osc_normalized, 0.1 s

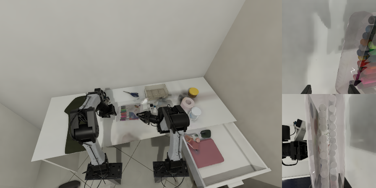R 334 -9 83, 32 94 -13, -2 -13 -99, 26. L 338 181 86, 4 -36 -93, 10 -93 37, 49. Camera -122 0 883, 64 -3 -77, -3 -100 2

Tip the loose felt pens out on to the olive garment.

[0.000, 0.000, 0.000, 0.000, 0.000, 0.000, 1.00, 0.001, 0.003, -0.011, -0.104, -0.010, 0.006, -0.17]
